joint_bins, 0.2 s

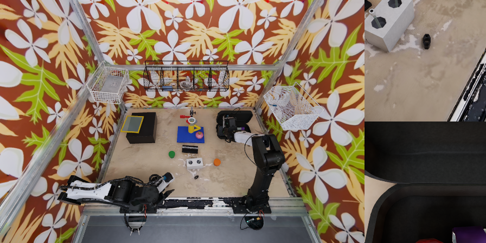R joints 11 111 64 3 8 8, 490 -233 44, 71 0 -71, -1 -100 0, 50. L joints -95 23 32 -54 -27 -25, 65 130 157, 40 -66 -63, -85 -52 0, 52. Camera -125 60 896, 63 1 -78, 0 -100 -1

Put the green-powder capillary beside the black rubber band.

129 120 129 119 129 129 134 128 128 128 128 128 128 144
